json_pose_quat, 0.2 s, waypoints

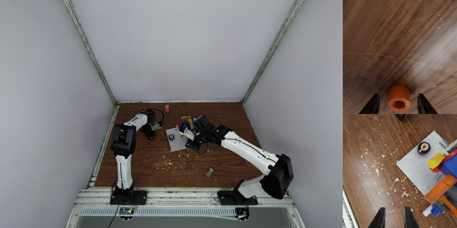R 245 -33 188, 20 50 -84, 88 -47 -7, 26. L 389 226 22, 0 0 -100, -78 -62 0, 51. Camera -130 49 910, 64 2 -77, 0 -100 -2
{"right": {"position": [0.245, -0.033, 0.188], "rotation": [0.173, -0.827, -0.487, -0.223], "gripper": 0.026}, "left": {"position": [0.389, 0.226, 0.022], "rotation": [0.001, 0.901, -0.433, -0.002], "gripper": 0.051}}

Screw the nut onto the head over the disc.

{"right": {"rotation": [0.173, -0.827, -0.487, -0.222]}, "left": {"position": [0.388, 0.229, 0.022], "rotation": [-0.001, 0.900, -0.436, 0.002]}}
